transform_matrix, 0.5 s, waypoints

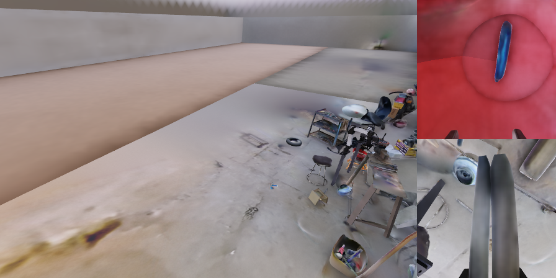R 254 -334 896, 12 -6 -99, 80 -59 13, 33. L -10 557 390, -6 14 -99, 98 18 -3, 41. Camera 933 -3725 2513, -70 52 -49, 59 80 0
right matrix: 0.592 0.797 0.119 0.254 0.806 -0.589 -0.062 -0.334 0.021 0.133 -0.991 0.896; gripper: 0.033
left matrix: -0.177 0.982 -0.058 -0.010 0.973 0.184 0.138 0.557 0.146 -0.032 -0.989 0.390; gripper: 0.041

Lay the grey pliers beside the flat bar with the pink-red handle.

right matrix: 0.714 0.633 0.298 0.395 0.641 -0.763 0.084 -0.414 0.281 0.131 -0.951 0.901; gripper: 0.000
left matrix: -0.185 0.978 -0.099 -0.015 0.946 0.205 0.251 0.581 0.266 -0.047 -0.963 0.339; gripper: 0.040
